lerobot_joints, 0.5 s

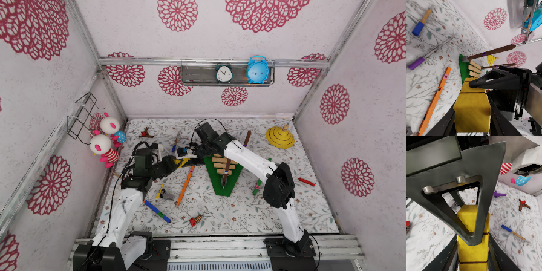R joints 44 128 118 -43 -40 -55, 324 155 183, -10 77 -63, 93 30 22, 38. L joints -5 65 42 -14 36 -45, 313 178 195, 59 -65 -49, 1 -60 80, 43. Camera -93 83 909, 62 -3 -79, -2 -100 2
{"right_j1.pos": 43.7, "right_j2.pos": 127.6, "right_j3.pos": 117.6, "right_j4.pos": -43.4, "right_j5.pos": -40.0, "right_j6.pos": -55.1, "right_grip.pos": 42, "left_j1.pos": -5.4, "left_j2.pos": 65.2, "left_j3.pos": 41.9, "left_j4.pos": -14.1, "left_j5.pos": 36.3, "left_j6.pos": -44.6, "left_grip.pos": 46}

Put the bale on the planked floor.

{"right_j1.pos": 43.8, "right_j2.pos": 127.4, "right_j3.pos": 117.3, "right_j4.pos": -43.4, "right_j5.pos": -40.2, "right_j6.pos": -54.9, "right_grip.pos": 0, "left_j1.pos": -5.6, "left_j2.pos": 65.3, "left_j3.pos": 41.8, "left_j4.pos": -14.0, "left_j5.pos": 36.2, "left_j6.pos": -44.8, "left_grip.pos": 61}
